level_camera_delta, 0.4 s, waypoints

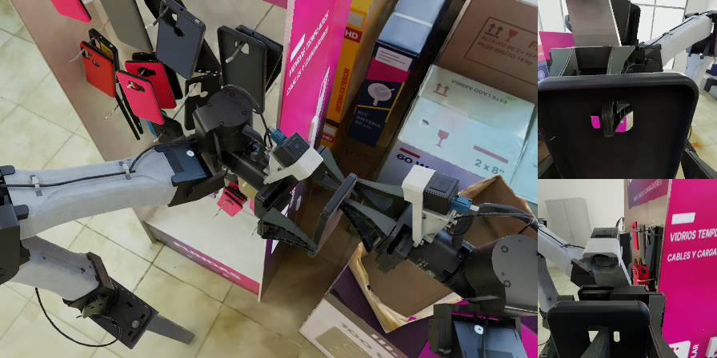R 103 460 202, -80 -5 60, 59 8 80, 30. L 81 502 185, 78 1 -63, -63 -5 -78, 91. Camera 809, 0 90 44, 100 0 0

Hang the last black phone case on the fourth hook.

R499496497502500500496 L501501501500499501501
